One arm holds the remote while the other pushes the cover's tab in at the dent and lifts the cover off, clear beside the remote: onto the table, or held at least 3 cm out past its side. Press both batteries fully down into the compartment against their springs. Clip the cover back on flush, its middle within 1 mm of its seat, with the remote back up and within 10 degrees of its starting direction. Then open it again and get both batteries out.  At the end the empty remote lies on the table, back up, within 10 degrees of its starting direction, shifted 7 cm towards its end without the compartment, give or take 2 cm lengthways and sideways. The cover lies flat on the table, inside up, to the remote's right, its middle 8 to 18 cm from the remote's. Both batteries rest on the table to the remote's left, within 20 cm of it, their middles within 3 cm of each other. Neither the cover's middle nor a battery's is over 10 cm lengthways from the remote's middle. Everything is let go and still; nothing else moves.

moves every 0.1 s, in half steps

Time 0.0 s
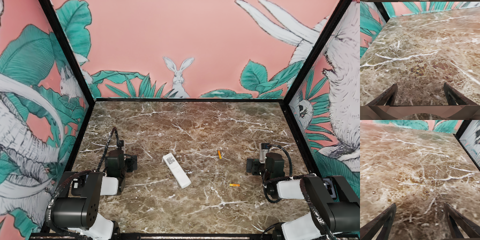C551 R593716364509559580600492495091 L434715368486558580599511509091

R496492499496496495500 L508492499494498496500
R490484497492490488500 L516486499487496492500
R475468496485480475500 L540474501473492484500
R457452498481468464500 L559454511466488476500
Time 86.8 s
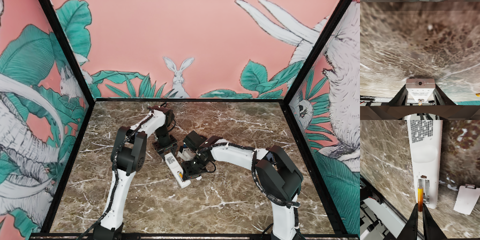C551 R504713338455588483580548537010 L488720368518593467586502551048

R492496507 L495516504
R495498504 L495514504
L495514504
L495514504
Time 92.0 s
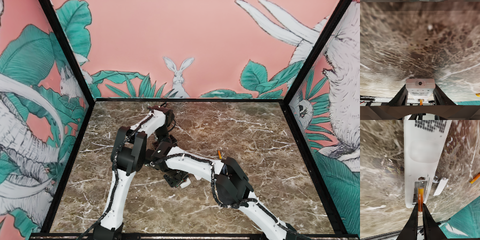C551 R505714338535593510573467559009 L488720368518593467586502551048

L495514504
L495514504
L495514504
L495514504
L495514504
R504502501 L495516504
R505504502 L495514504
R505506502 L495514504
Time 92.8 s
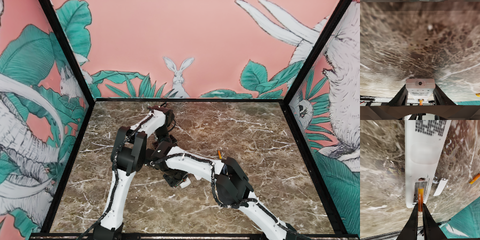C551 R505714338534594510574467559009 L488720368518593467586502551048

R504508501 L495516504
R506510500 L495514504
R506510500 L495514504
R506508500 L495514504
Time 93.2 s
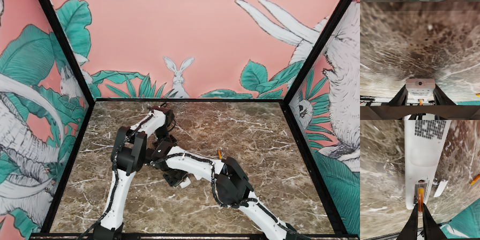C551 R504714339533594511574467559009 L488720368518593467586502551048

R506508500 L495514504
R503508501 L495514504
R501508504502498499500 L495514504
R498508507 L495514504
R496508508503498501500 L495514504
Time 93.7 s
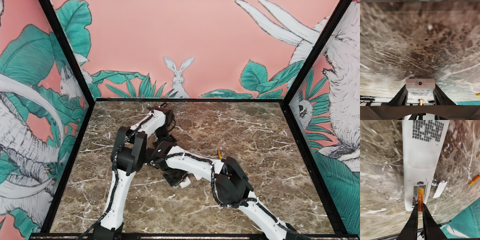C551 R504715340533594511574467558010 L488720368518593467586502551048

R495508510505498502500 L495514504
R494508513505498502500 L495514504
R494508513505498502500 L495514504
R495508510505498502500 L495514504
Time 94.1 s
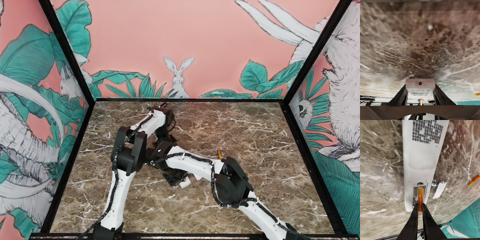C551 R504715340533594512574466558009 L488720368518593467586502551048

R495508510 L495514504
R496508508 L495514504
R496506506 L495514504
R497506503 L495514504
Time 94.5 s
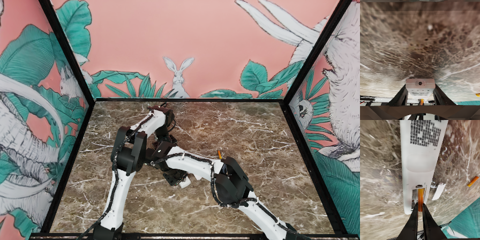C551 R504715341533593514574465558009 L488720368518593467586502551048

R496502501 L495514504
L495514504
L495514504
L495514504
L495514504
L495514504
L495514504
L495514504
L495514504
L495514504
R497502499503500503500 L495514504
R497502497508498504500 L495514504
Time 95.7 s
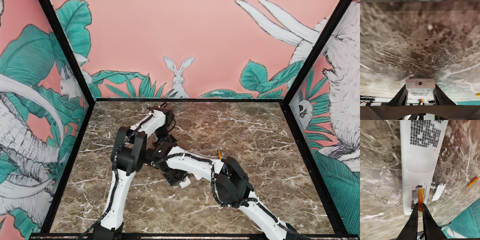C551 R504715341532593515574465558009 L488720368518593467586502551048

R497504497511498502500 L495514504
R499504498515498501500 L495514504
R500504500516498499500 L495514504
R500506500517500500500 L495514504
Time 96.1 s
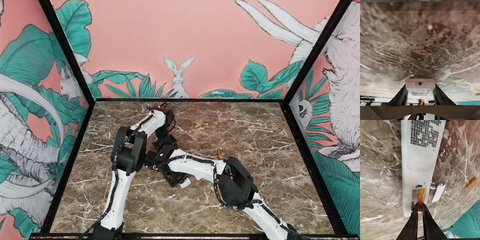C551 R505716341531593521573463557009 L488720368518593467586502551048

R500504500516500499500 L495514504
R500504500515500499500 L495516504
R500504500510502499500 L495514504
R500502500506502500500 L495514504
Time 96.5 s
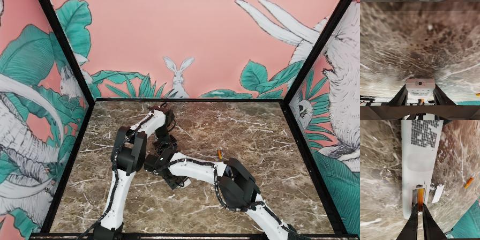C551 R505716341531591527572459556009 L488720368518593467586502551048

L495514504
L495514504
L495514504
L495514504
L495514504
L495516504
L495514504
L495514504
L495514504
L495514504
L495514504
R501502497 L495514504
R501502496 L495514504
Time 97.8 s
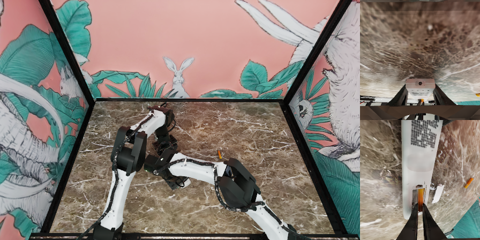C551 R505716341530591528573459555009 L488720368518593467586502551048

R501502496 L495514504
R503502497 L495514504
R503502497501504497514 L495514504
R502502495501504497509 L495514504
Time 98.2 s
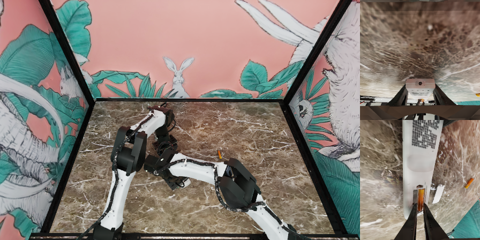C551 R505716341530591529573459555016 L488720368518593467586502551048

R503502497 L495514504
R499504490 L495514504
R502502489 L495514504
R502502489 L495514504
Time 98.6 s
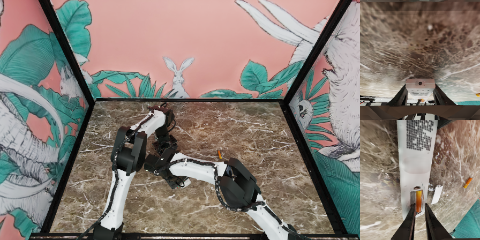C551 R505716342530591529574459553018 L488720368518593467586502551048

R501502491 L495514504
R499498490 L495514504
R496494489 L495514504
R495488487 L495514504
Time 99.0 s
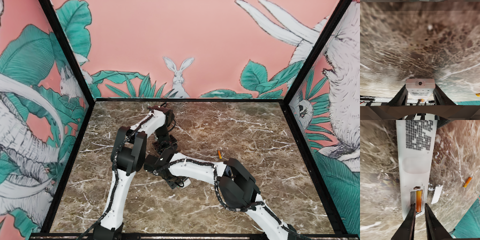C551 R505716342531590529574458552018 L488720368518593467586502551048

R493482486 L495514504
R491476486 L495514504
R492472488 L495514504
R496476493 L495514504
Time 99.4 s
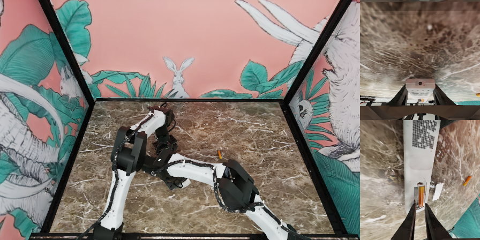C551 R503714340531591528574459553018 L488720368518593467586502551048

R499480496 L495514504
R506484500 L495514504
R510486505 L495514504
R509484507 L495514504
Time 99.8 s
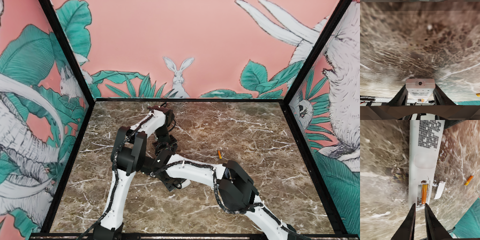C551 R502714339530591527574460554018 L488720368518593467586502551048

R509484507 L495514504
R509486507 L495514504
R507488508 L495516504
R507490508 L495514504
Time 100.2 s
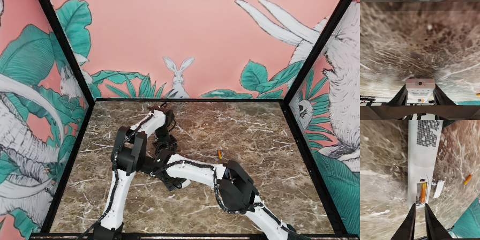C551 R503713338531591527573459554018 L488720368518593467586502551048

R504492507 L495514504
R502492506 L497514503
R500492506 L495514504
R500492506 L495514504
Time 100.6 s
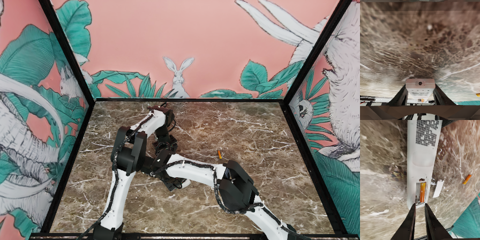C551 R503713338531591527573459554018 L488720368518593467586502551048

R499492504 L495514504
R499494503 L495514504
R498494501 L497514503
R498494501 L495516504
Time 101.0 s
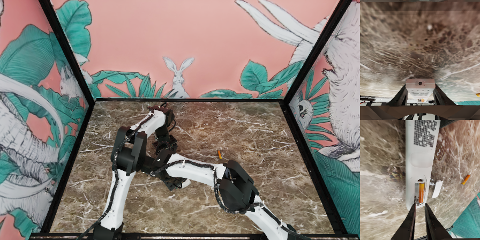C551 R503713339532591528573458554018 L488720368518593467586502551048

R498494501 L495514504
R498494501 L495514504
R498494501 L495514504
R498494501 L495514504
R498494501 L495514504
R498496501 L495514504
R498496501 L495514504
R498496501 L495514504
L495514504
L495514504
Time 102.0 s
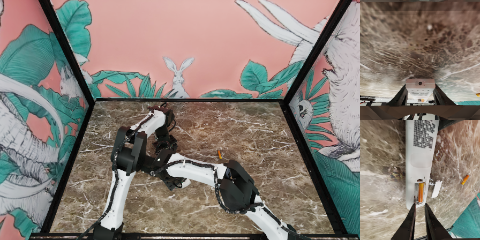C551 R503712339531591528573458554018 L488720368518593467586502551048

L495514504
L495514504
R501500502501500508500 L495516504
R503498503503500514500 L495514504
R509496507503500533495 L495514504
R508498512504502547495 L495514504
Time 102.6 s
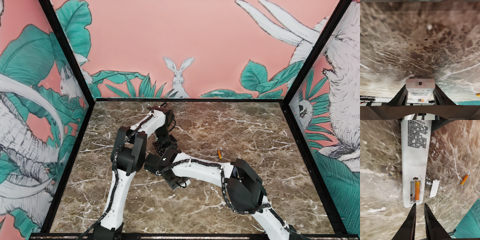C551 R506710340524592530576462553015 L488720368518593467586502551048

R503502514502502561492 L495514504
R482504517505500568494 L495514504
R465512510502498561500 L495514504
R455520505501496551500 L495514504
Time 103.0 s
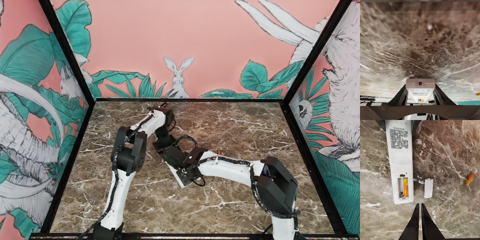C551 R511708342502595532585482549006 L488720368518593467586502551048

R449526499499494534500 L495514504
R457528492497494522500 L495514504
R468522492497496516500 L495514504
R476520491497496510500 L495516504
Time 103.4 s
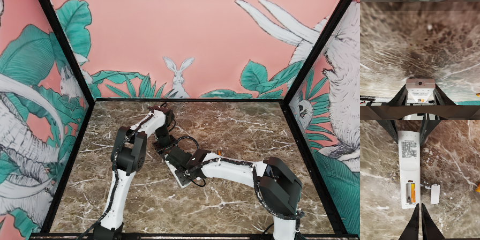C551 R507709342493594533586489550006 L488720368518593467586502551048

R483522489496496508500 L495514504
R483520489496496506500 L495514504
R485520488496496506500 L495514504
R485518488496496506500 L495514504
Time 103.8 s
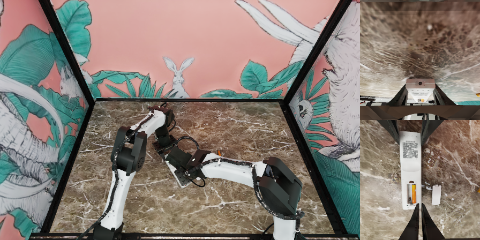C551 R507710342491594533586491550006 L488720368518593467586502551048

R487518487495496504500 L495514504
R490514491 L495514504
R494508496 L495514504
R499508498 L495514504
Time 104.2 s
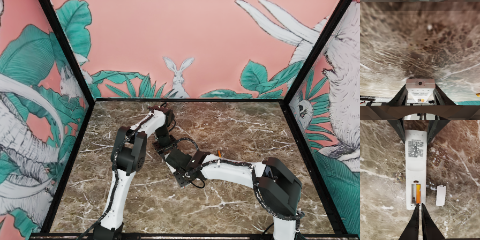C551 R505710341488594532586493551006 L488720368518593467586502551048

R502510499 L495514504
R504510499 L495514504
R504508501 L495514504
R504508501 L495514504
R504508501 L495514504
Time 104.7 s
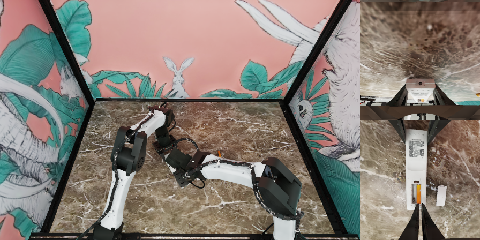C551 R505711341488594531585493551006 L488720368518593467586502551048

R503506501 L495514504
R503504501 L495514504
L495514504
L495514504
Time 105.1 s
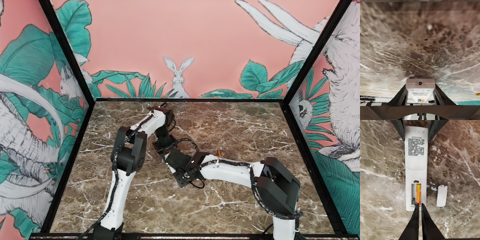C551 R505712341489594531585493552006 L488720368518593467586502551048

L495514504
R499504503501502504500 L495514504
R495510504502502506500 L495514504
R493514504 L495514504
R489512506 L497514503
R489512506 L495514504
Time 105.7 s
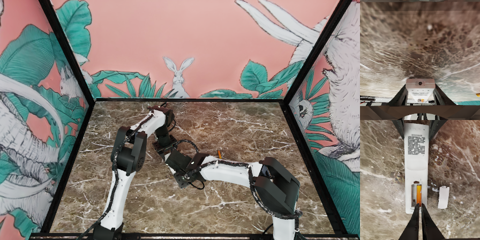C551 R505714341488594532585493552006 L488720368518593467586502551048

R492514503 L495514504
R494514502 L495514504
R494512502 L495514504
R494510502 L497514503
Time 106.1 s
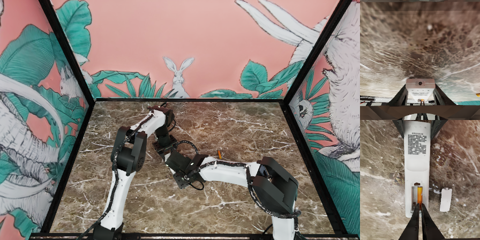C551 R504715341488594532585494551006 L488720368518593467586502551048

R496510501 L495514504
R498510501 L495514504
R498510501 L495514504
R500510500 L495514504
